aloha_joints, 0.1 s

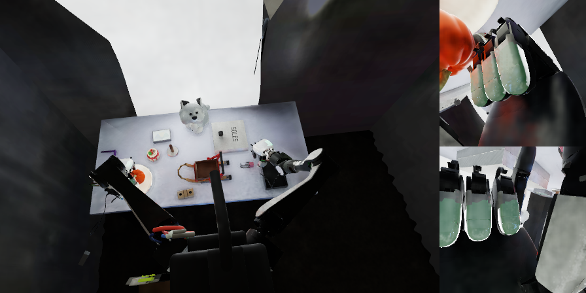R joints -67 -47 52 -160 -40 118, 387 -237 45, -14 55 -82, -97 -26 -1, 34, tips 30 96 69, 35 40 76, 15 70 -3, 30 67 -19, 44 66 -31. L joints 93 -30 49 145 52 -142, 338 408 82, -4 -18 -98, 98 20 -8, 72, tips 4 -122 87, 3 -26 91, 16 -80 19, 36 -79 13, 54 -79 7. Camera -182 -5 1281, 48 -3 -88, -9 -100 -1
[1.615, -0.532, 0.861, 2.529, 0.911, -2.484, 0.73, 0.004, -0.122, 0.087, 0.003, -0.026, 0.091, 0.016, -0.080, 0.019, 0.036, -0.079, 0.013, 0.054, -0.079, 0.007, -1.173, -0.815, 0.902, -2.798, -0.695, 2.061, 0.35, 0.030, 0.096, 0.069, 0.035, 0.040, 0.076, 0.015, 0.070, -0.003, 0.030, 0.067, -0.019, 0.044, 0.066, -0.031]

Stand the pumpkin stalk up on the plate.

[1.711, -0.607, 0.941, 2.542, 0.990, -2.555, 0.44, 0.004, -0.123, 0.087, 0.003, -0.025, 0.091, 0.016, -0.080, 0.019, 0.036, -0.079, 0.013, 0.054, -0.079, 0.007, -1.173, -0.815, 0.902, -2.798, -0.695, 2.061, 0.41, 0.030, 0.096, 0.069, 0.035, 0.041, 0.076, 0.015, 0.070, -0.003, 0.030, 0.067, -0.019, 0.044, 0.066, -0.031]
